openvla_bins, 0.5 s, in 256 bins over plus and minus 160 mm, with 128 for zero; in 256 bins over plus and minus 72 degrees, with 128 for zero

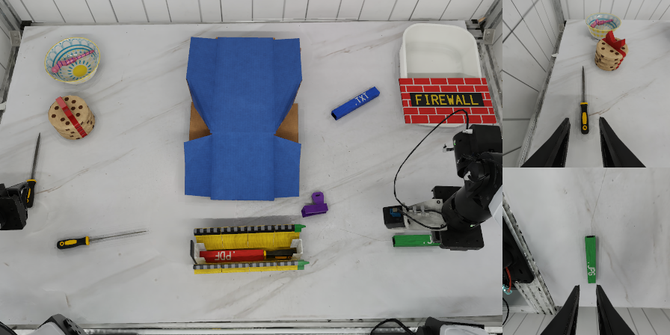R 330 115 773, 1 43 90, 4 -90 43, 25. L -452 41 826, -2 -46 89, 100 -3 1, 41. Camera 846, 0 -40 -91

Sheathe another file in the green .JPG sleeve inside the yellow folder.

134 130 132 128 127 128 67 128 128 128 128 128 128 114
